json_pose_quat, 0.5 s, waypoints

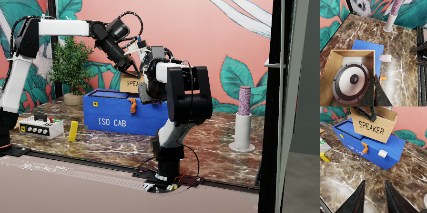R 217 -164 177, 71 42 -57, 57 -82 10, 41. L 349 -57 227, 17 -68 -72, -96 -28 5, 4. Camera -973 -642 518, 90 34 -27, 35 -94 0
{"right": {"position": [0.217, -0.164, 0.177], "rotation": [0.095, -0.839, -0.286, -0.453], "gripper": 0.041}, "left": {"position": [0.349, -0.057, 0.227], "rotation": [0.243, 0.748, -0.546, 0.288], "gripper": 0.004}}

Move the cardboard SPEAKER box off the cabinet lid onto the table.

{"right": {"position": [0.237, -0.081, 0.144], "rotation": [-0.038, -0.779, -0.250, -0.573], "gripper": 0.040}, "left": {"position": [0.354, 0.123, 0.258], "rotation": [0.185, 0.822, -0.404, 0.357], "gripper": 0.000}}
